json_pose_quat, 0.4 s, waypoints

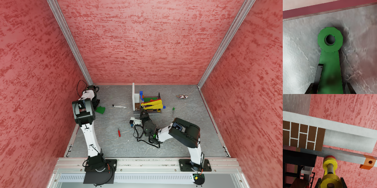R 341 34 145, 98 19 -1, -4 21 98, 26. L 437 460 15, 4 20 -98, 98 -19 0, 39. Camera -126 56 892, 64 -1 -77, 0 -100 1
{"right": {"position": [0.341, 0.034, 0.145], "rotation": [0.503, 0.388, 0.593, 0.494], "gripper": 0.026}, "left": {"position": [0.437, 0.460, 0.015], "rotation": [0.066, -0.766, -0.635, -0.081], "gripper": 0.039}}

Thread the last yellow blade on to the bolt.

{"right": {"position": [0.353, 0.036, 0.143], "rotation": [0.502, 0.387, 0.599, 0.490], "gripper": 0.000}, "left": {"gripper": 0.000}}
